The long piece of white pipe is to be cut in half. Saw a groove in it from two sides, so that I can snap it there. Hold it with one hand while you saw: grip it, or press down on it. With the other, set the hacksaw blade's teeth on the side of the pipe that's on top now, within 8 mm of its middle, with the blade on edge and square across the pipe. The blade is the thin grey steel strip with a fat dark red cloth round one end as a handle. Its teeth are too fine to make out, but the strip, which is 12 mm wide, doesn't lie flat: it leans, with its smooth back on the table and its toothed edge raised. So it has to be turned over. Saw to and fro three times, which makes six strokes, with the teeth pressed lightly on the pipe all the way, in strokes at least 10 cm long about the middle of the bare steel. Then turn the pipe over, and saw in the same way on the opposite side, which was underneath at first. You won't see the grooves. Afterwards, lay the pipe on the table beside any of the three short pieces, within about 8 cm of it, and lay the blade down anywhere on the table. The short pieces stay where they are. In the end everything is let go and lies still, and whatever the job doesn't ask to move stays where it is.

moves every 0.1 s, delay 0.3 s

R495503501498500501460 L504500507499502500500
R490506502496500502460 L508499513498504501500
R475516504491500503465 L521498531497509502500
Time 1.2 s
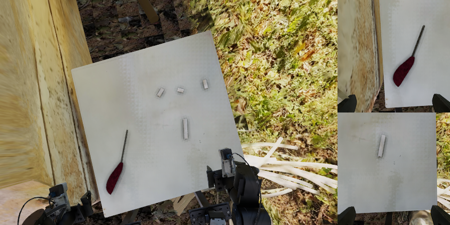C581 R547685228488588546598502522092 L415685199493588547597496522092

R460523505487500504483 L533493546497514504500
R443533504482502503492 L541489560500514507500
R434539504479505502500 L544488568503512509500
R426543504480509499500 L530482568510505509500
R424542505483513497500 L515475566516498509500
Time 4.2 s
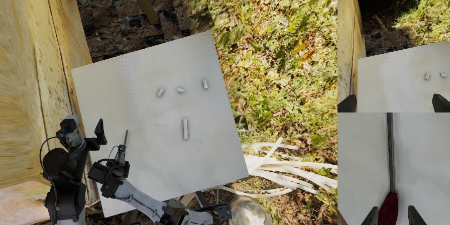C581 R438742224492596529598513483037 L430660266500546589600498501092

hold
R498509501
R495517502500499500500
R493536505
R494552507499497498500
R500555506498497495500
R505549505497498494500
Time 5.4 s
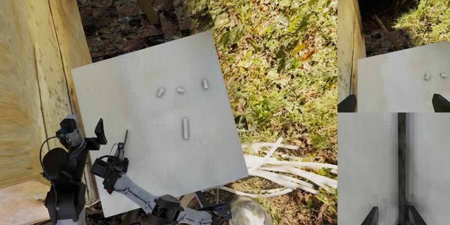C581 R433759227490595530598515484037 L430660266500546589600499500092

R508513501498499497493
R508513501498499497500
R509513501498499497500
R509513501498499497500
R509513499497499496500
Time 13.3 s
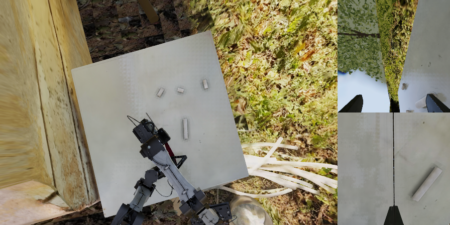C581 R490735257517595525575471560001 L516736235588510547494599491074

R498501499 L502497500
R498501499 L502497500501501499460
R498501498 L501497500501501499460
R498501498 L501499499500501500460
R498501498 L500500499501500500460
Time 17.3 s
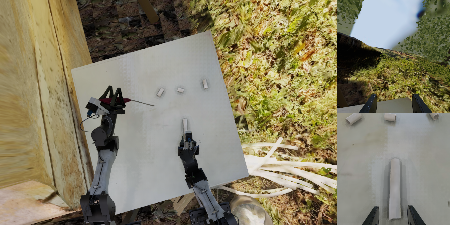C581 R521750256495561579600499506036 L443689305523470593584458465043

R503502500 L491499503499499497490
R503503500 L492499503
R502502500 L492499503
R502502499 L493499502
R502501499 L496500501
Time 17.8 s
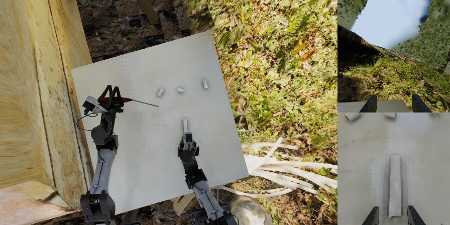C581 R521751255495561579600500506036 L442689306521470593579449466043

L498501501
hold
hold
hold
hold
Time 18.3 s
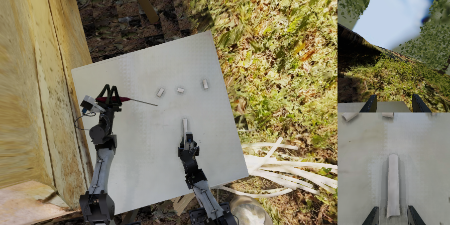C581 R521751255497561579600500504036 L440689306519471594579448467043

hold
R499502506
R499503512
R499511522
R498512533
R497513530503499502500
R498514521503499502500
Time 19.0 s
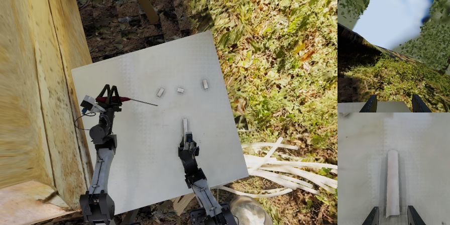C581 R521754255497562578600499504036 L440689306519471594579448468043

R498509513
R499505511
R500503508
R500503506
R501503505
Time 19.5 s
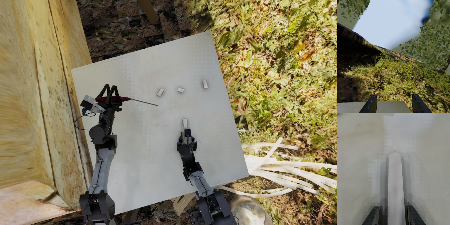C581 R520761262497560580600500503036 L440689306519471594579448468043

R501503505
R501503505
R501503505498498500464
R501502504498498499464
R501503501498499499484
R501503500499499499484
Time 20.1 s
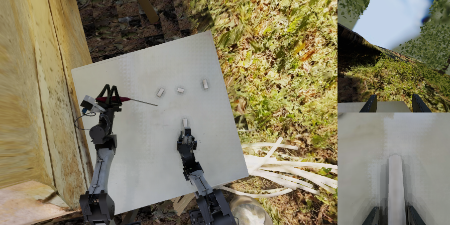C581 R520761263497559581600501503026 L440689306519471594579448468043

R501502500499500500484
R501502499
R501502499
R501494499
R501485499
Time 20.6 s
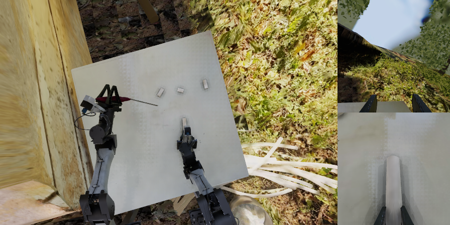C581 R520761264496559580600501505017 L440689306519471594579448468043

R494464505500502501490 L499502501500501496490
R487446510501503502490 L497503503499502491490
R463439525503508504490 L492508508497506477490
R441434542508513506490 L487513512495510464490
R422430548513518507490 L485522516495513455490
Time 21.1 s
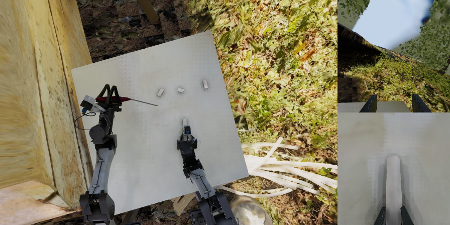C581 R520759263498566575600498505017 L440689306519471594578447467043

R422441541512522507490 L486527517494514450490
R430440532516524509490 L496537515493515452490
R435429530521524512490 L506542511492517454490
R457434523521520512490 L525536500493517466490
R475444517519516511490 L542528490494517477490
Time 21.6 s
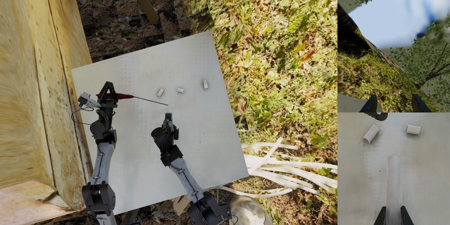C581 R494744276507569572600497494017 L436696312516467593544418464043

R492463508513511507490 L544516485497514487490
R497476504509508505490 L543514485496512493490
R496481500507505503490 L530504488498508496490
R495481500506504503490 L517496491500505498490
R494480500506503503490 L510489492501503499490
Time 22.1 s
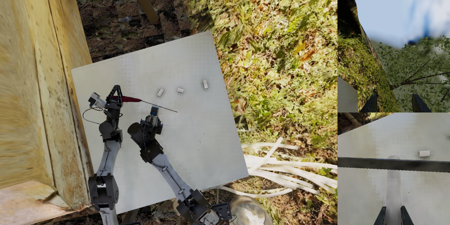C581 R480730283514558580597508478017 L443708311519468593508406466043

R493479500507502503490 L509489493501503499490
R494482499506502503490 L509489493501503499490
R496486499504501502490 L509489493501503499490
R498488500503501502490 L509487493502502499490
R500489501 L508484494503502500490
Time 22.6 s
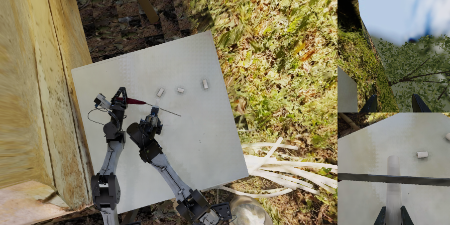C581 R479729283516557581596509475017 L447711311521469593505405468043

R500492501 L506484496503501500490
R500493500 L502490498
R500494500 L499498500
R500494500 L498504501
R500494500 L499505501
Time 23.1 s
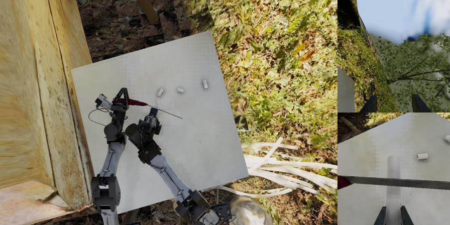C581 R478727283517555582596510474017 L449708309523468592503406466043

R500494500 L498505501
R500495500 L498505501
R500496500 L499505501
R500498500 L499504501
L499504501
L499504501
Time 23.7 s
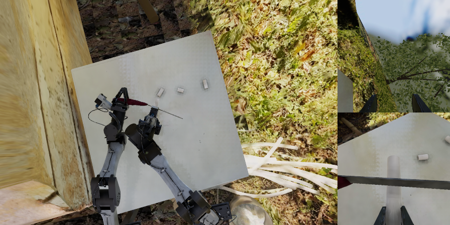C581 R478726283516554582596511474017 L449707309523467592503406465043

L499504501
L503511499497499500490
L507519497495499501490
L507518497496499501490
L506510498
L503506500
L501511501
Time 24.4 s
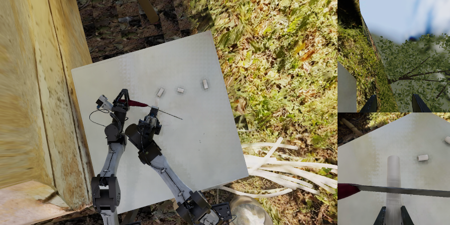C581 R478725283516554583596511474017 L450712308523471593503405469043

L501518502
L501526503
L485528505498497501490
L469528507497494501490
L443523505497490501490
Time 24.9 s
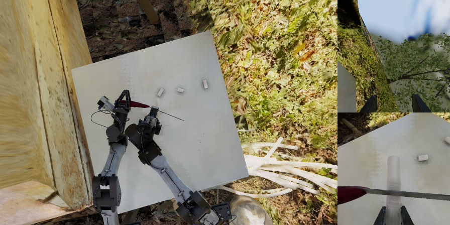C581 R478725283516554583596511474017 L451711307524468592503406467043

L417517504498485501490
L409517502498484501490
L417517499498485501490
L451517500498491501490
L479517502498496501490
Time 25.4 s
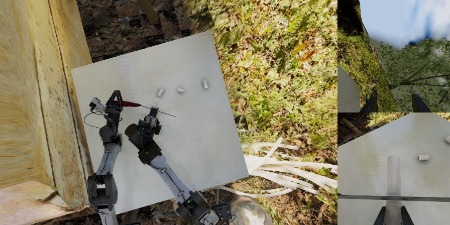C581 R478726283516554582596511474017 L435714308515469594506405468043

L512517505498501501490
L532517507498505501490
L560517507498509501490
L580517507498513501490
L582517504498513501490
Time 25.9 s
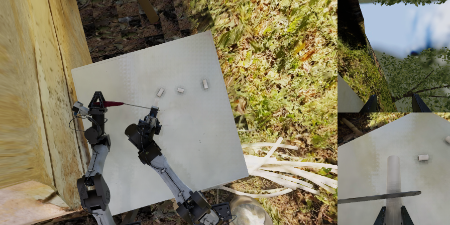C581 R478726283516554582596511474017 L419714307506469595509406469043

L574517502498512501490
L542517502498506501490
L515517503498502501490
L485518505498497501490
L463518506498493501490
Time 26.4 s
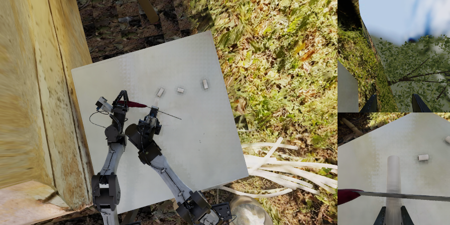C581 R478726283516554582596511474017 L450714307523469592503406467043

L435518505498489501490
L414517504498485501490
L412518502498485501490
L420518499497486501490
L453518500497492501490
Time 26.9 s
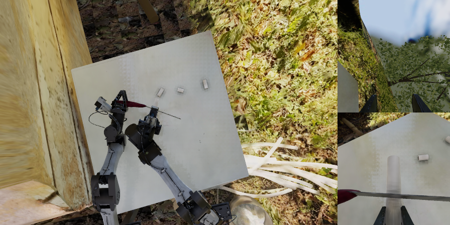C581 R478726283516554582596511474017 L443714308519469593505406467043

L480518502498496501490
L510518505498501501490
L532518507497505501490
L559518507497509501490
L580518507498513501490
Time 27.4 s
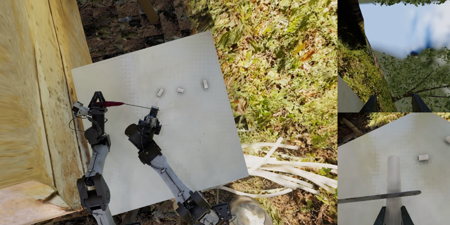C581 R478726283516554582596511474018 L418714306505469595509406468043

L582518504498513501490
L574518502498512501490
L542518502498506501490
L515518503498502501490
L484518505498497501490
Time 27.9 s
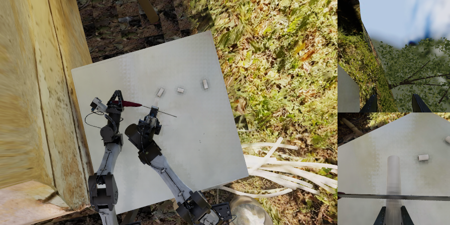C581 R478726283516554582596511474018 L444714308520469593505406467043

L462518506498493501490
L435518506498489501490
L414518505497485501490
L413518502497485501490
L421518499498486501490
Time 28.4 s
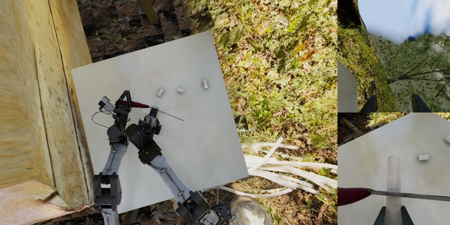C581 R478726283516554582596511474018 L449714307522469592504406467043

L453518500497492501490
L479518502497496501490
L510518505497501501490
L531518507497505501490
L559518507498509501490
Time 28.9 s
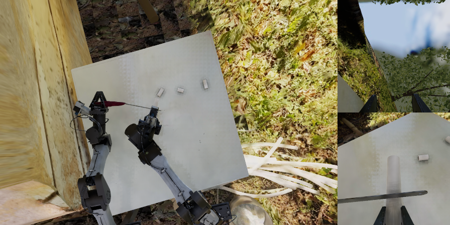C581 R478726283516554582596511474018 L419714306506469595509406468043

L581518507498513501490
L583518505497513501490
L574518502497512501490
L541518502498506501490
L515518503498502501490
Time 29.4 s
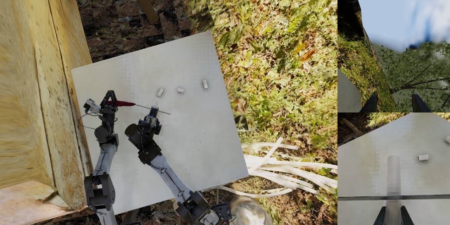C581 R478726283516554582596511474018 L437714308516469594506406467043

L499507503
L494497503497499501490
L494488502498499501490
L493477500
L493476499501498502490
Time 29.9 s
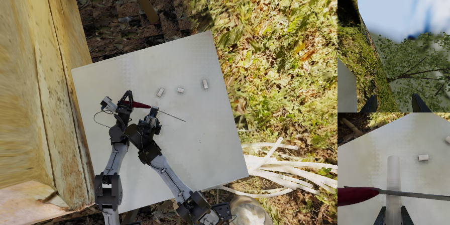C581 R478726283516554582596511474018 L454714307525469592502405467043

L493476498502498502490
L493481498502498502490
L493487499
L493490500
L493490500
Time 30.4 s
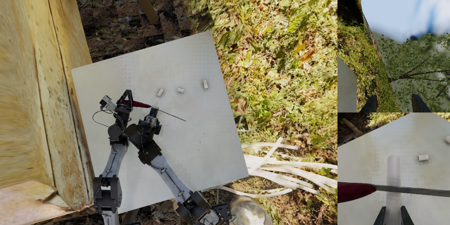C581 R478726283516554582596511474018 L454711308525472593502405470043

L494489499
L495490499
L498494499
hold
L501503501
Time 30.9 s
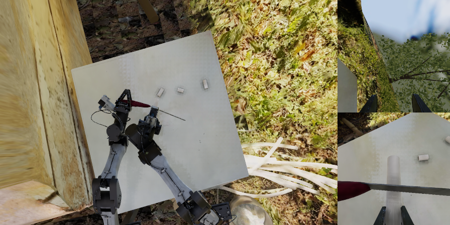C581 R478726283516554582596511474018 L452710307524472593504405470043

L501504501
L501503500
L501503500
L501503500
L501502500
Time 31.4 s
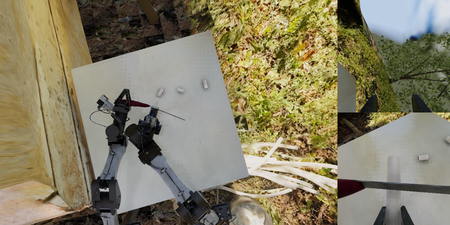C581 R478726283516554583596511474018 L452708307524471593505405469043

L501502500
L501502500
L501502500
L493500505500499499490
L485498509500497499490
R498493498505503506490 L469483515499494497490
R496486496509505512490 L454467520500490495490
R495476488515509523490 L456446515500489492490
R493467480520512532490 L465431507500490489490
R493459476523513539490 L479421497500493489490
R496457475523512542490 L487404489504494490490
R500459476521511543490 L489399483506495493490
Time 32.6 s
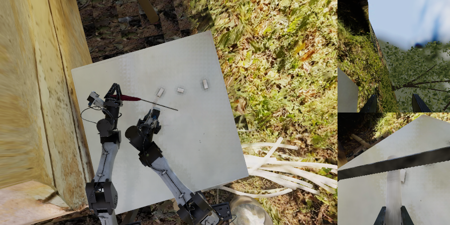C581 R476719284512544589591531472017 L440704313514480597503402479043

R503462476520509543490 L490405480505496494490
R503463475519507544490 L490417478504497495490
R503464474519505544490 L490426477503497496490
R504464473518502544490 L489431475503497497490
R504466473518500544490 L490430473503498497490
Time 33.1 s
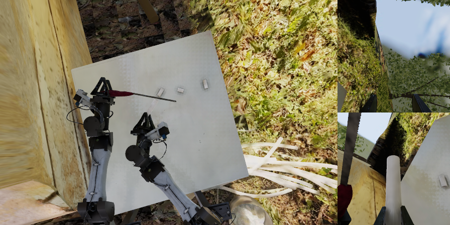C581 R473697278508514599550585484017 L436679310507486599496401486043

R505467473518498544490 L492429470504498498490
R505468472518496543490 L493428468505499498490
R505469472517493542490 L494430466505500499490
R505468472518491542490 L493434465505501501490
R504464472519489542490 L491440464505502504490
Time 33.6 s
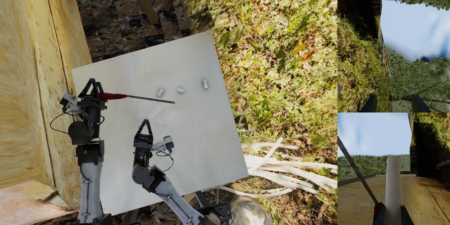C581 R475674269512486598486598515017 L434660302505492600494400492043

R504463472520487540490 L491444463505504507490
R504461471522485539490 L493449463505507512490
R505456470524483538490 L496452462506509515490
R503460474521484530490 L516459467507512515490
R501462478519486524490 L534465472506515513490
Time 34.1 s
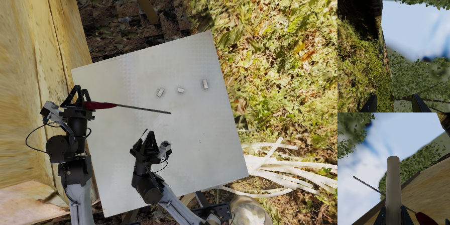C581 R480656257520467592430562537017 L430643290505494600497400494043

R496472485514489513490 L540474481505514509490
R492481491510491505490 L539481489505512506490
R490488494507493500490 L530485493504508503490
R490489494506494499490 L519486494504505502490
R490489494506495498490 L510486494504503501490
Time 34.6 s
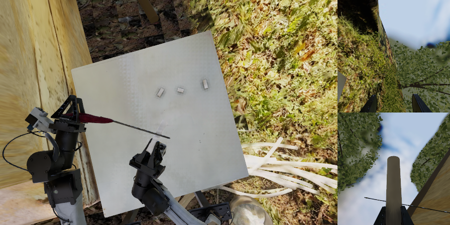C581 R485644250526457587410522538017 L434635280518493598509401492043

R490489494506495498490 L507486494504502501490
R492490495505495498490 L508486494503502501490
R494493497504497498490 L507486494503502501490
R497495498502498499490 L507486494504502501490
R498498499 L505491497502502501490
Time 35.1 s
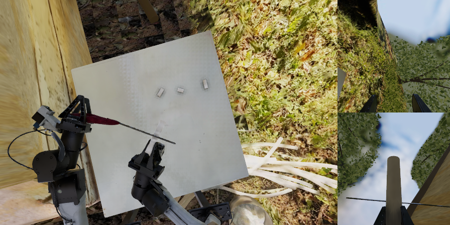C581 R484643249523454586409520535017 L438634280522493597510401491043

L503496499
L501498500
L500504503
L500506504
L500506504
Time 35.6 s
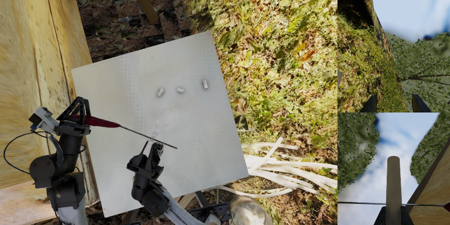C581 R483641248520452585408520533017 L440630278524490596511402487043

L500506504
L500505503
L499505503
L499505503
L499504503
L499504503
L517504502501503499490
L534503501503506498490
L551509499502510498490
L556513494499511498490
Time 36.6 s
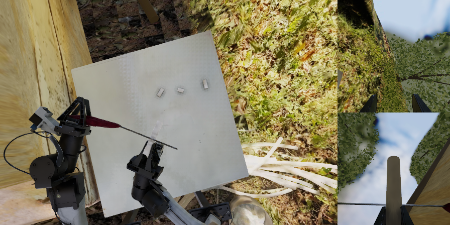C581 R483641248520452585408520533017 L440630278525490596511402487043

L539510490499508498490
L521504487501504498490
L507505488
R499498500 L502509492
R499498500 L484509497500496501490
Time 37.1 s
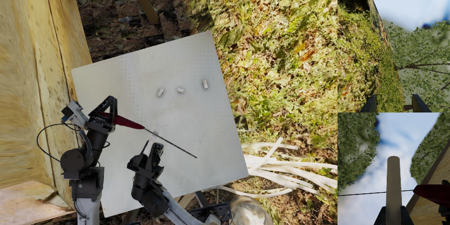C581 R483642248521453586408520534017 L459635280537488592508402485043

R499498500 L469509501499494501490
R499498500 L441508503499488502490
R500498500 L415508504499483502490
L408507501499481503490
L417506497499483503490
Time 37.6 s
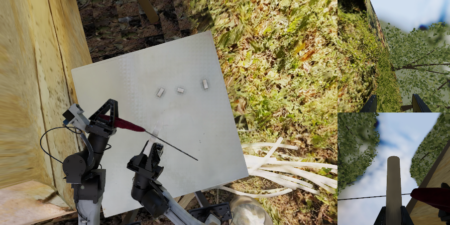C581 R483642248521453586408521534017 L457635278535485592506402482043

L451505495499490503490
L476505496499495503490
L509505498499501503490
L528505499499505503490
L555506498499511503490
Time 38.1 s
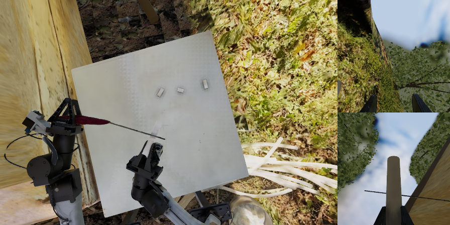C581 R482641248520452585408521533017 L428636279516486598509402484044

L580505496499516503490
L583506493499517503490
L575505490499515503490
L544506492500509503490
R498499499 L520505494500504504490
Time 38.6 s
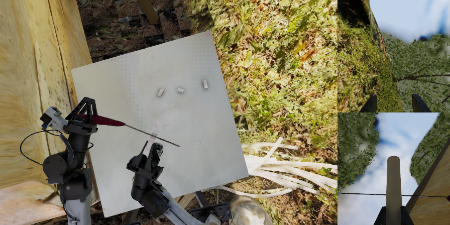C581 R483642248521453586408520533017 L446636279527486595506402483044

R498499499 L487506499499498504490
R498499499 L467506502499494504490
L441506502499489503490
L414506503499483504490
L409506501499482504490
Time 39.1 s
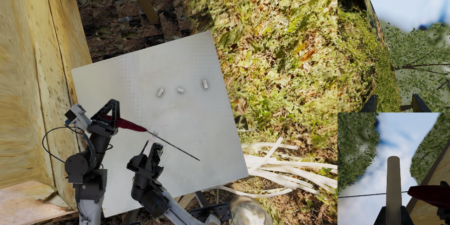C581 R483642248521453586408520533017 L460636278536485592504402483044

L418506497499483504490
L451506496499490504490
R501502501 L477506497499495503490
R502502501 L509506498499501503490
R502502501 L528506499499505503490
